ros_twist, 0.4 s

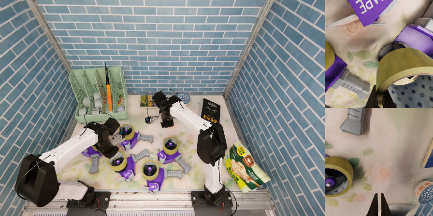R 370 -78 145, 25 3 -97, 96 14 25, 5. L 196 217 94, -3 2 -100, -58 -81 0, 8. Camera -124 -48 880, 64 -1 -77, -1 -100 1

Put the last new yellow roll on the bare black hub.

right_twist: {linear: {x: 0.002, y: 0.000, z: -0.004}, angular: {x: 0.00, y: 0.01, z: -0.02}}
right_gripper: {position: 0.004}
left_twist: {linear: {x: 0.002, y: -0.001, z: 0.000}, angular: {x: 0.00, y: 0.00, z: 0.00}}
left_gripper: {position: 0.000}
